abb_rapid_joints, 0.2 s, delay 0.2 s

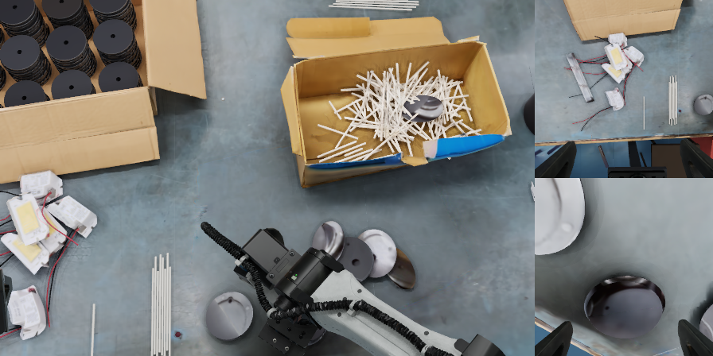R joints 45 116 83 -57 0 -9, 260 -46 37, -1 -2 -100, 81 -58 0, 93. L joints 13 77 97 -85 6 12, 268 355 311, 44 -1 -90, 1 -100 2, 94. Camera 119 14 1071, 33 -1 -94, -4 -100 0
T_ROB_R: MoveAbsJ [45.1,116.4,82.6,-57.3,0.1,-9.0], vmax, fine, tool0;
T_ROB_R: g_MoveTo 93.1;
T_ROB_L: MoveAbsJ [13.3,76.6,97.2,-85.0,6.4,11.5], vmax, fine, tool0;
T_ROB_L: g_MoveTo 94.0;

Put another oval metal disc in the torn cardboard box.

T_ROB_R: MoveAbsJ [33.4,114.4,86.4,-54.7,-4.6,-33.4], vmax, fine, tool0;
T_ROB_R: g_MoveTo 93.6;
